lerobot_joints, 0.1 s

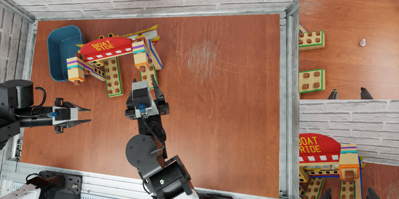R joints 37 80 51 19 22 7, 399 -91 283, 96 24 -17, 23 -97 -7, 44. L joints -13 88 69 -48 45 61, 299 110 196, 10 -75 -65, -99 -13 -1, 27. Camera 318 -181 696, 9 17 -98, 7 -98 -17
{"right_j1.pos": 36.6, "right_j2.pos": 80.3, "right_j3.pos": 51.1, "right_j4.pos": 19.3, "right_j5.pos": 22.0, "right_j6.pos": 7.3, "right_grip.pos": 46, "left_j1.pos": -12.8, "left_j2.pos": 88.2, "left_j3.pos": 68.7, "left_j4.pos": -47.9, "left_j5.pos": 45.4, "left_j6.pos": 60.7, "left_grip.pos": 28}

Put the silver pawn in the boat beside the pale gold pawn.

{"right_j1.pos": 36.6, "right_j2.pos": 80.3, "right_j3.pos": 51.1, "right_j4.pos": 19.3, "right_j5.pos": 22.0, "right_j6.pos": 7.3, "right_grip.pos": 47, "left_j1.pos": -19.6, "left_j2.pos": 86.8, "left_j3.pos": 60.2, "left_j4.pos": -37.3, "left_j5.pos": 41.1, "left_j6.pos": 52.6, "left_grip.pos": 29}
